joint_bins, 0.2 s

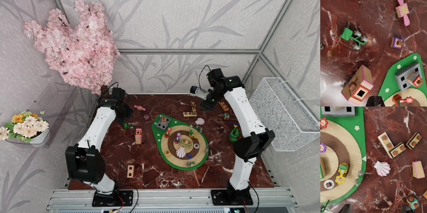R joints 15 112 129 -86 -5 -45, 403 -178 260, 32 17 -93, 84 -50 20, 53. L joints -7 91 85 -58 4 -51, 378 246 189, 42 -13 -90, 61 -69 39, 0. Camera -128 68 882, 64 -1 -77, -1 -100 0

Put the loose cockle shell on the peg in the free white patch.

115 147 156 121 120 74 148 128 128 128 128 128 128 0
